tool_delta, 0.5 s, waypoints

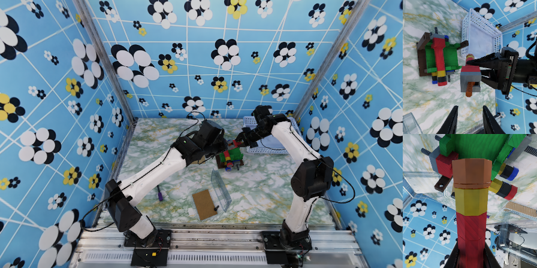R 171 684 499, -66 74 6, 34 38 -86, 26. L 93 603 434, 56 64 52, 75 -66 1, 26. Camera 896, 0 77 64, 100 0 0

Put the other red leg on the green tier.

R500500500500500500474 L496501535500497501501
